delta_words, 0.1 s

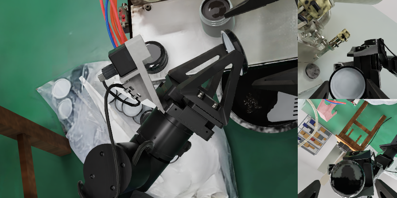R 8 451 206, -91 42 -1, 28 60 -75, 89. L -23 458 199, 69 -24 69, 28 -79 -55, 59. Camera 1013, -24 92 31, 97 25 0

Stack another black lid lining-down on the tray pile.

R left 7 down 4 away 2 cw 1 open 1 L down 1 away 1 tipaway 0 close 7
